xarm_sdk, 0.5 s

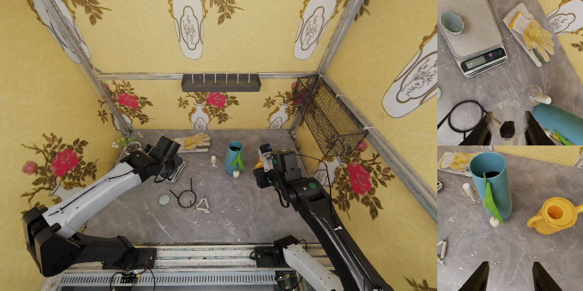R 268 -230 243, 67 19 -72, 27 -96 0, 46. L 330 139 214, 59 -2 -80, 62 -63 47, 34. Camera -60 -59 800, 64 0 -77, -1 -100 -1
right.set_servo_cartesian([267.7, -230.0, 242.5, -179.7, -43.9, 15.6])
right.set_gripper_position(446)
left.set_servo_cartesian([329.9, 138.9, 213.7, 149.6, -21.1, 56.7])
left.set_gripper_position(323)

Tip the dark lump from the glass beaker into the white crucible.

right.set_servo_cartesian([267.6, -230.0, 242.4, -179.7, -43.9, 15.6])
right.set_gripper_position(437)
left.set_servo_cartesian([373.0, 217.9, 181.1, 162.7, 0.4, 92.3])
left.set_gripper_position(0)
